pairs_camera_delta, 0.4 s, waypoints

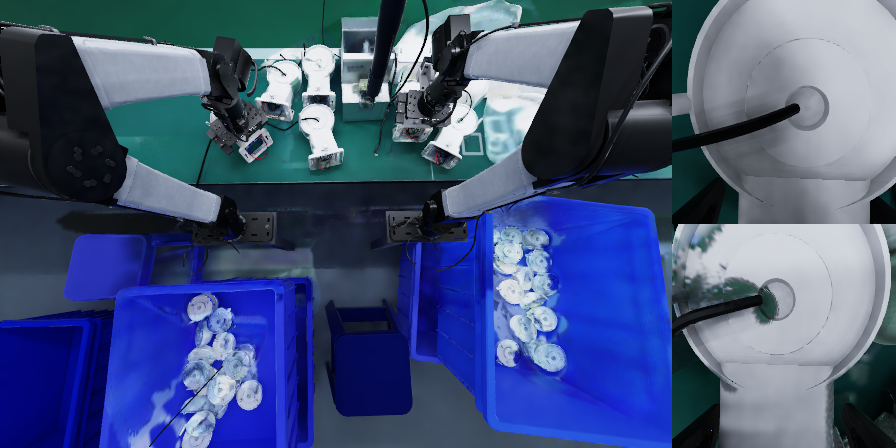R 212 -281 598, -7 -3 100, 100 5 7, 87. L -251 -233 593, -21 5 98, 69 -70 18, 87. Camera 961, 1 -17 -98

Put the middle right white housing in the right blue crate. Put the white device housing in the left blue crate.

R: position x=+0 y=-6 z=+10 rotation rx=+2.3 ry=+0.1 rz=-0.2 grip=-42 | L: position x=+2 y=-10 z=+9 rotation rx=+2.6 ry=+0.6 rz=+0.2 grip=-43
